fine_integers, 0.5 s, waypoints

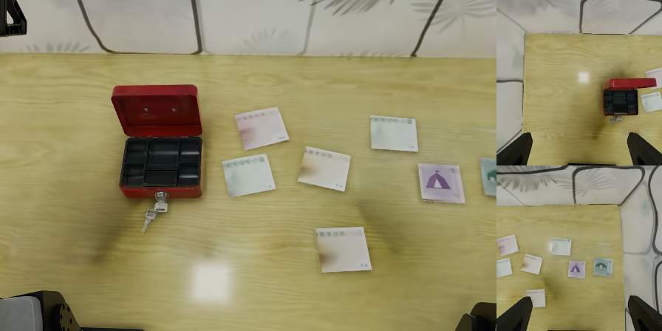R 272 -291 316, 49 1 -87, 0 -100 -1, 92. L 278 299 302, 44 0 -90, 2 -100 1, 92. Camera -45 11 604, 48 2 -88, 3 -100 -1
27246,-29091,31581,-30281,68,-7926,9220,27836,29919,30181,30580,323,7121,9220

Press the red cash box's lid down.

28106,-24550,29740,-29250,-2011,-8454,7724,26492,28031,27433,31179,-128,7788,8142
